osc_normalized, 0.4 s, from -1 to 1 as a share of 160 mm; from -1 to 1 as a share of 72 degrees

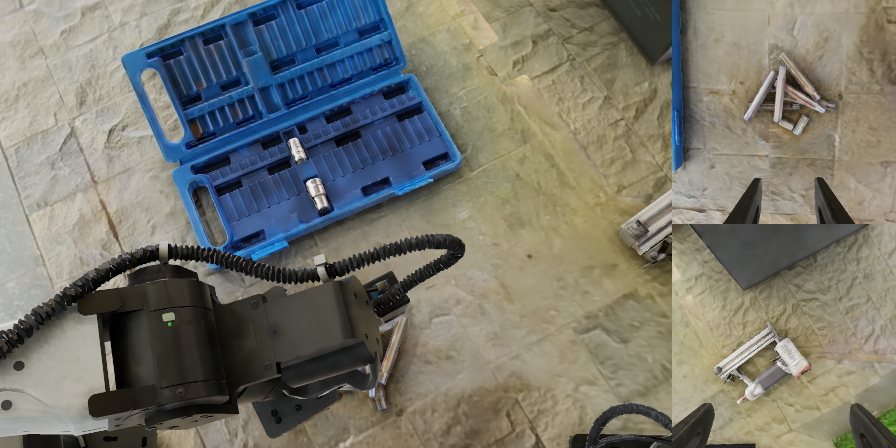R 277 -481 322, 49 -2 -87, -3 -100 1, 94. L 89 45 124, 16 -25 -96, -87 -50 -2, 37. Camera -1 -2 716, 35 4 -94, 2 -100 -4

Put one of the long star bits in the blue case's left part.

[0.000, 0.000, 0.000, 0.000, 0.000, 0.000, -1.00, 0.161, -0.190, -0.308, 0.114, 0.055, -0.069, 0.55]
